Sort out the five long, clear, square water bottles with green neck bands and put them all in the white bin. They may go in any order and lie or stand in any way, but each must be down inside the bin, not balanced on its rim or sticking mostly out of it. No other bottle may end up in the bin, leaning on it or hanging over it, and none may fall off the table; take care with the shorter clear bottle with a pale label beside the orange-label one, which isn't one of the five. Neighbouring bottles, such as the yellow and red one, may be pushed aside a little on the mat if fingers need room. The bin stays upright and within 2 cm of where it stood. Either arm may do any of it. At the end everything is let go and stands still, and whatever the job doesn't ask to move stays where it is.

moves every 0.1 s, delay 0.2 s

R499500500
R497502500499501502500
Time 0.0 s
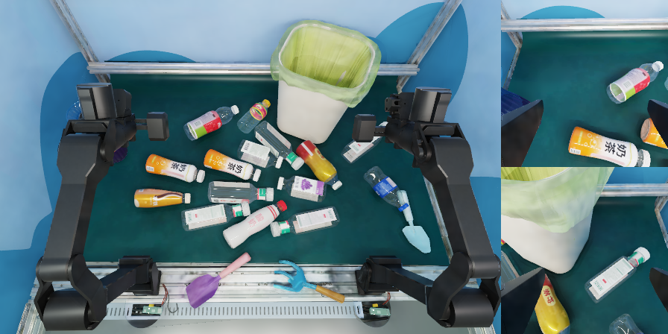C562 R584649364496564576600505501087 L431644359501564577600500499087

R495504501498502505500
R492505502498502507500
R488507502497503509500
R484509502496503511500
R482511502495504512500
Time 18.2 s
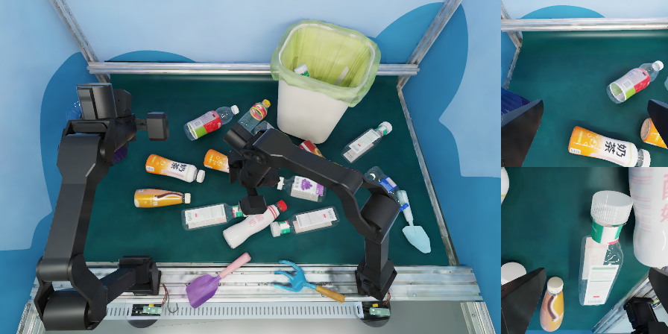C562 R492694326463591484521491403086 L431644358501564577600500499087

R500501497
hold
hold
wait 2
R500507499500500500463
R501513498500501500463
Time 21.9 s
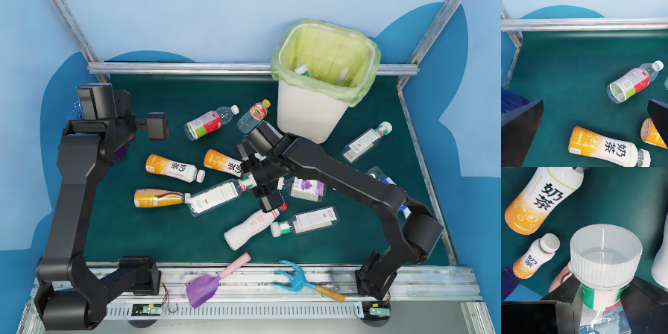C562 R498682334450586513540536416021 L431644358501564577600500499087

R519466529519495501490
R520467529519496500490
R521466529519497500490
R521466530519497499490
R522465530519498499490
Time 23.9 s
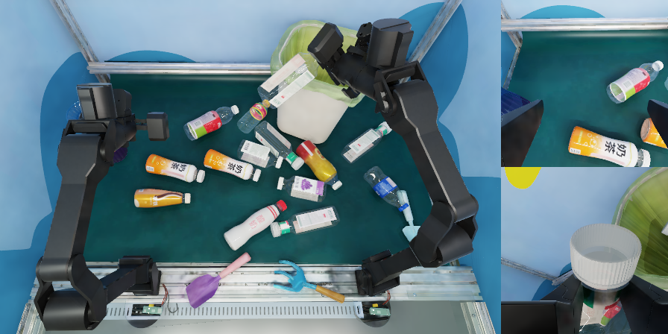C562 R539612386455532583564577505021 L431644358501564577600500499087

R518476514513503490490
R517479514513503489490
R515482513511503489490
R513484512510503490490
R511486509509503491490
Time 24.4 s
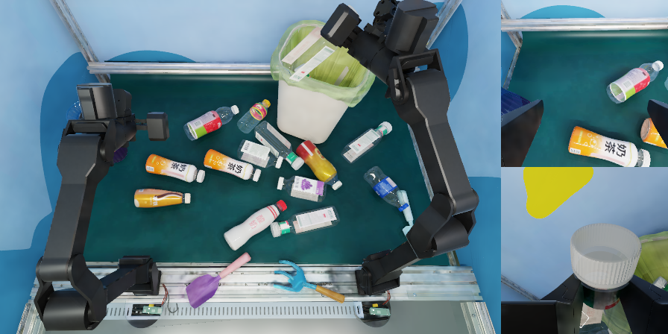C562 R548600393463519591576562518021 L431644358501564577600500499087

R510489508508503491490
R508491507506502493490
R506493506504502495490
R503496503502501498490
R501498501
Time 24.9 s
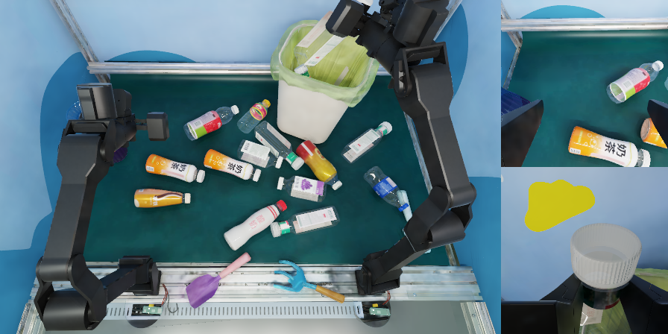C562 R553594398469511594585547523021 L431644358501564577600500499087

hold
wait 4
R499509506498500499490
R497534522491500496490
R494567541482500492490
R493597552475500489490
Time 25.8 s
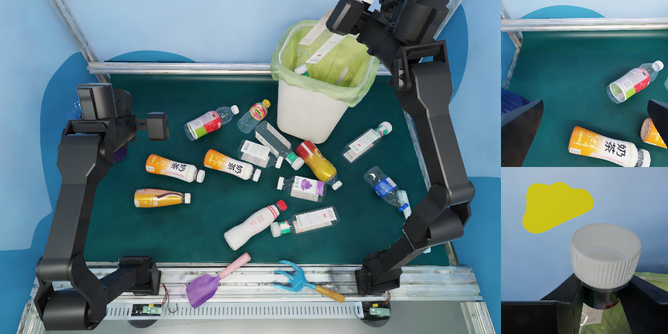C562 R553596400470513594586546522021 L431644358501564577600500499087

R494615550471500488490
R497619540471499488490
R501612528473498489490
R502591517478498491490
R501557507486499494490
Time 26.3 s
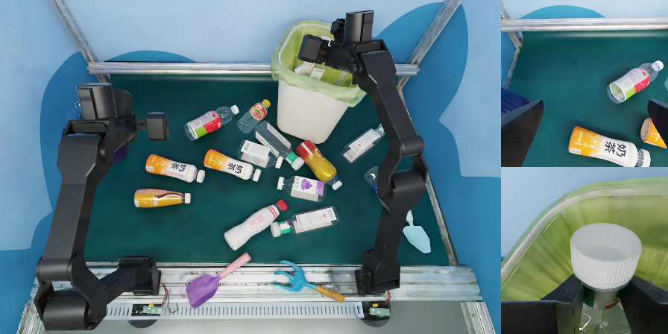C562 R551649421475558578594534504021 L431644358501564577600500499087

R501522502494500498490
R500503501
R500497500
hold
hold
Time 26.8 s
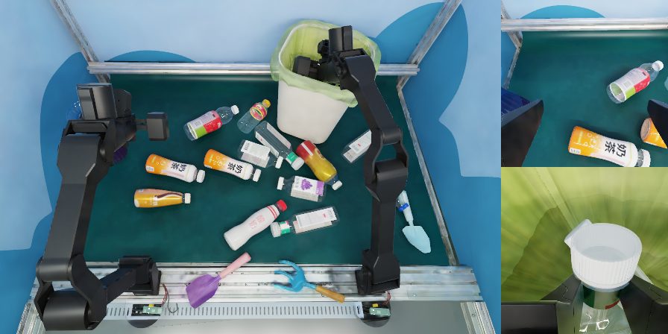C562 R551669423479572566596528501021 L431644358501564577600500499087

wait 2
R501500500500500500540
R500499501501500500540
R500499500500500500540
R501499500500500500540
R500480496504502501520
R500462492507505502510
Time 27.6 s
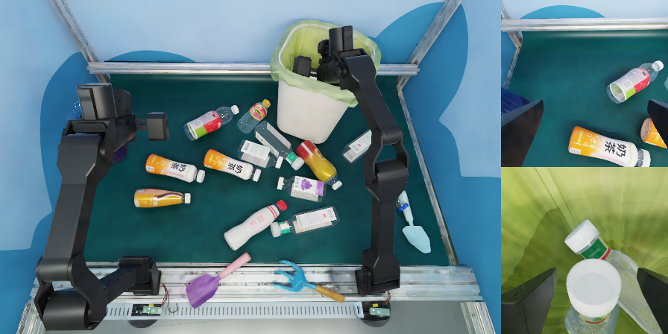C562 R551669423479572566596528501071 L431644358501564577600500499087

R499450483508505500500
R499447476508504496500
R500451468506502493500
R503453464505502492500
R504460465504502493500
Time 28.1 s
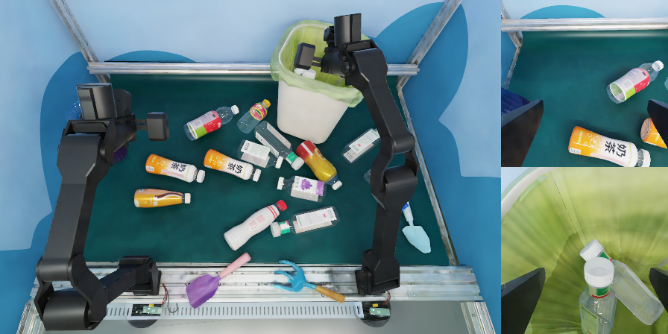C562 R551648416484564575596526498087 L431644358501564577600500499087

R505465467504502494500
R503481481502501497500
R502495494
hold
hold
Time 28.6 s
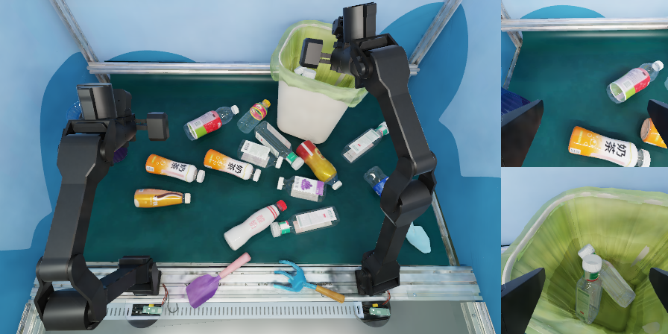C562 R553631402492560580598517497087 L431644358501564577600500499087

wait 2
R499501499499500501500
R497501495499502503500
R494499488499504506500
R489500481497505508500
R489500477496506510500
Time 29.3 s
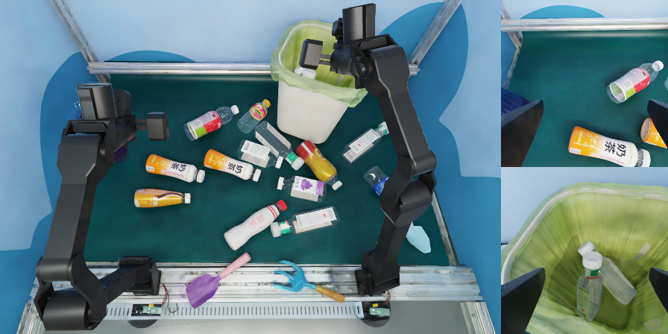C562 R552632401491561579598519496087 L431644358501564577600500499087

R487500472496507512500
R487501468496509513500
R487502464495511514500
R489504461495512515500
R491505460495512515500
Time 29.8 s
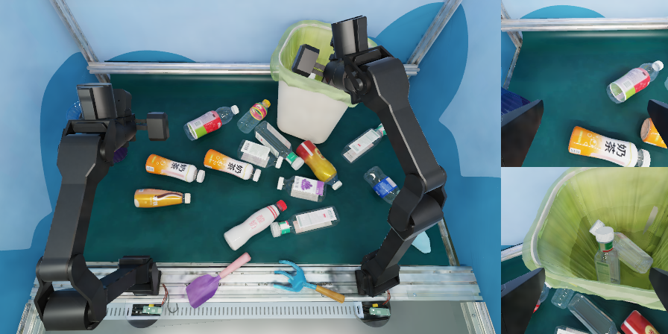C562 R546632388490564576591537481087 L431644358501564577600500499087

R492507459495512515500
R494508459495512515500
R497508460495512515500
R499509462495513514500
R501509464496512513500
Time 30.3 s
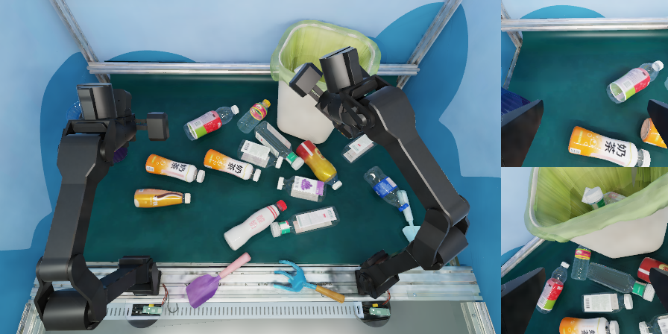C562 R542635367489568573573555460087 L431644358501564577600500499087

R502509468496511512500
R503509472496510511500
R503509476497509509500
R503507481498507507500
R503505486499505505500
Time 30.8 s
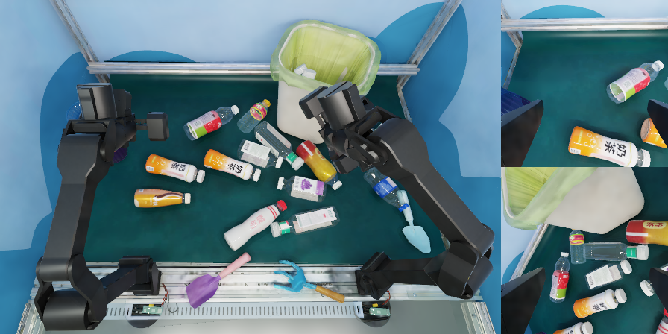C562 R543639351489570570551565443087 L431644358501564577600500499087

R502503492499503503500
R501502496
hold
hold
hold
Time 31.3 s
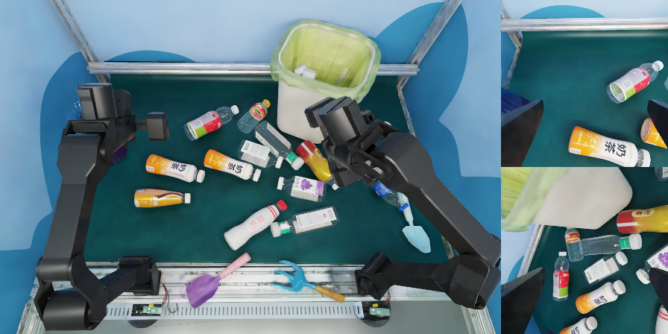C562 R544641346489571570543567439087 L431644358501564577600500499087

hold
R499501501500501501500
R498505504498504502500
R497512507495507505500
R494518510492511508500
R493524513490514509500
R493529515489517510500
R494533516488520512500
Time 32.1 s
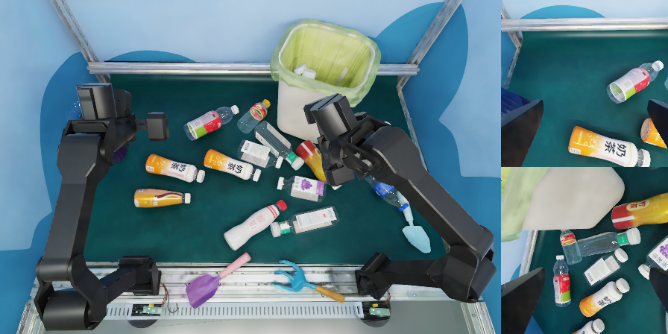C562 R543647349492575565530564430087 L431644358501564577600500499087

R494537516487523512500
R495540516486525512500
R496541515486527512500
R498542515486528512500
R499542513486528510500
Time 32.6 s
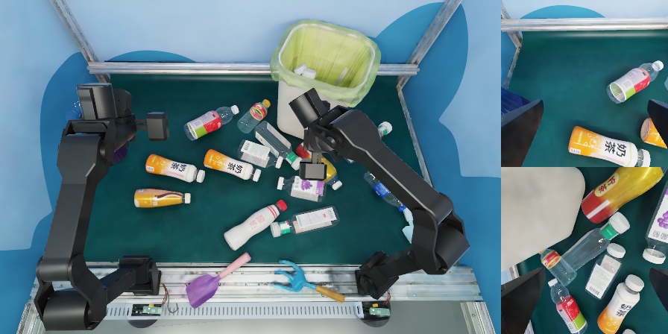C562 R541665356499587549488549414087 L431644358501564577600500499087

R501541511487528508500
R502538509488527507500
R503535507490525506500
R503531506491521505500
R503526503493518504500
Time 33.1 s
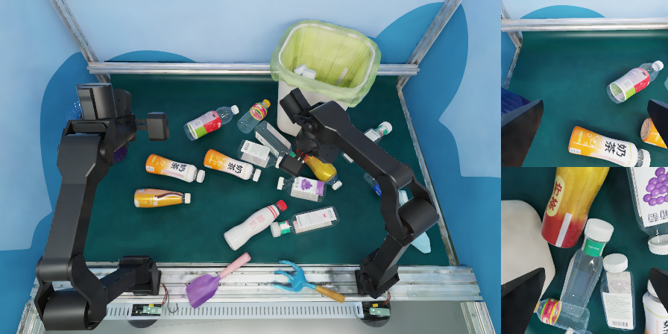C562 R541686360505596528441525423087 L431644358501564577600500499087

R502519502495513503500
R501511502497508501500
R501504501498504500500
hold
hold
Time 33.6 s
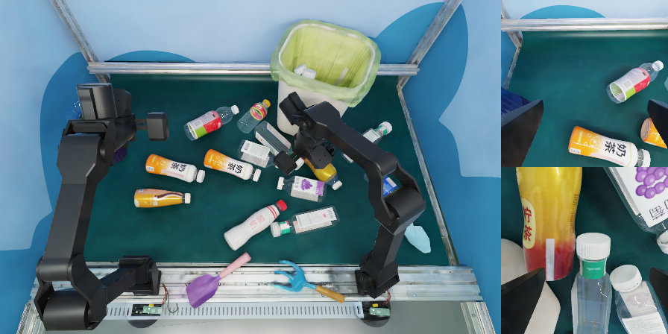C562 R543696361506598518423516438087 L431644358501564577600500499087

hold
hold
R503504497500499500460
R506509495500499500460
R504508495500499500460
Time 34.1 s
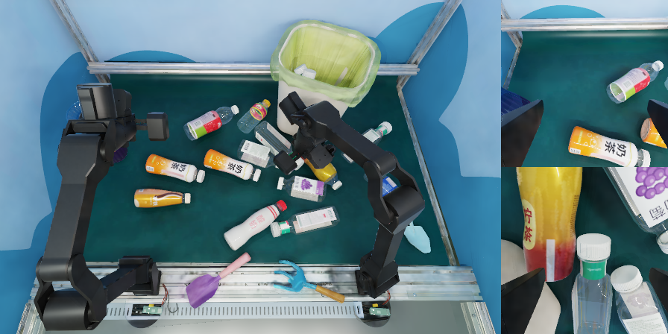C562 R543696361506598517423516438079 L431644358501564577600500499087

R504507495500500500471
R506508494500500500493
R505507495
R505507497
R505509496
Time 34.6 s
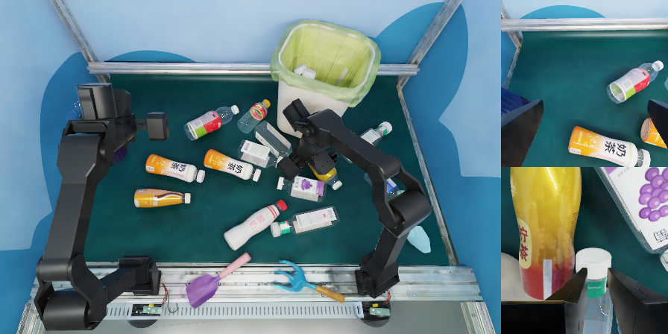C562 R546700358506598517423516438018 L431644358501564577600500499087

R505513497
R503514499
R501512500
R501512500
R501512500
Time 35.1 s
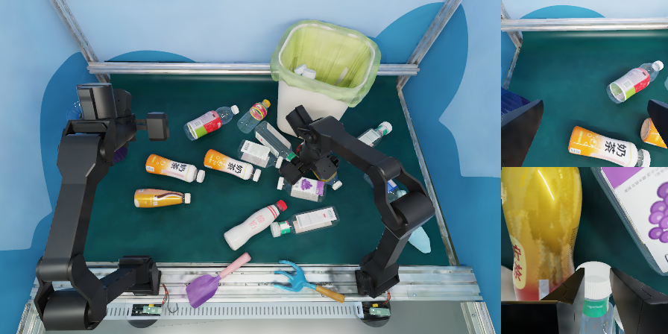C562 R548705357506598517423516438020 L431644358501564577600500499087

R501512500
R502509501
R501508501
R501508501
R501507500
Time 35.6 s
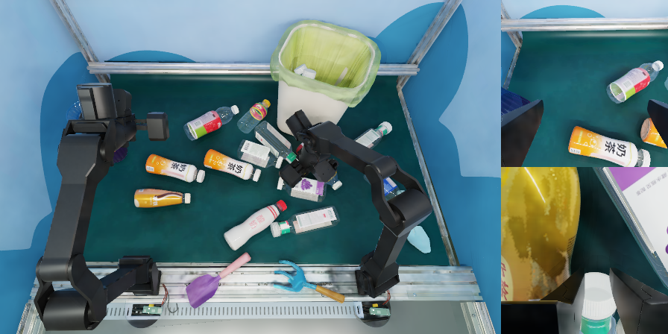C562 R548710357506598517423516438020 L431644358501564577600500499087

R500504500500500500510
R500502500500500500510
R501501501500500500515
R500501500500500500509
R500500501500500500512
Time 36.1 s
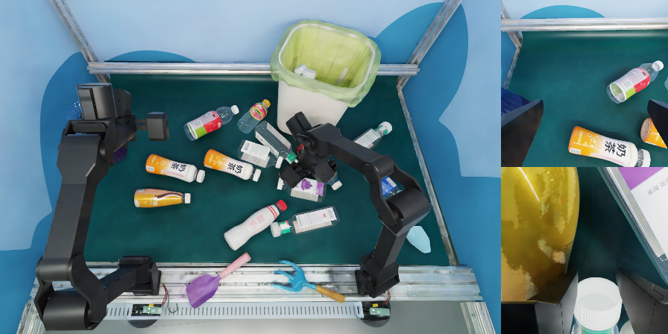C562 R548712358506598518423516438034 L431644358501564577600500499087

R499501500500500500505
R499500501500500500508
hold
R498500502
R497500502
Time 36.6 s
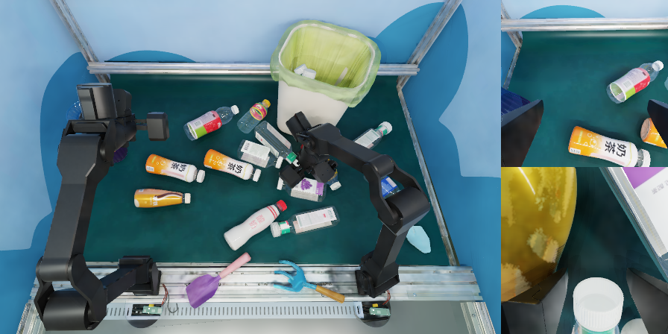C562 R548712358506598518423516438050 L431644358501564577600500499087

R497500503
R497501503
R496500504
R496500504
R497500503
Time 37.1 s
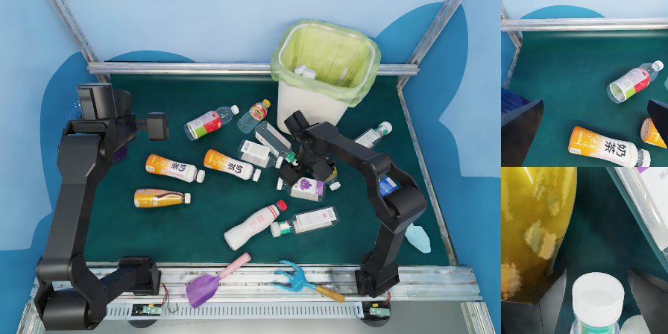C562 R547712359506598518424516437051 L431644358501564577600500499087

R497500504
R497500504
R497500504
R497500504
R497500502
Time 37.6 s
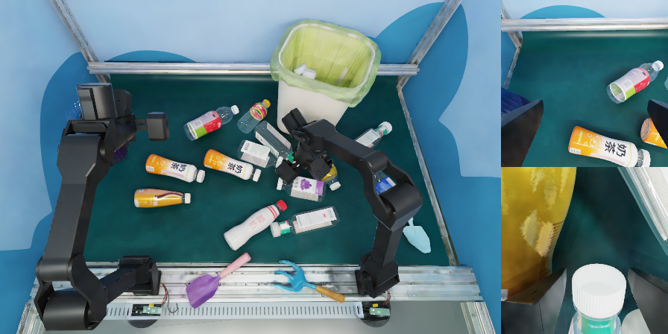C562 R546712361506598517424516437051 L431644358501564577600500499087

R498500501
R498500502
R498500502
hold
hold
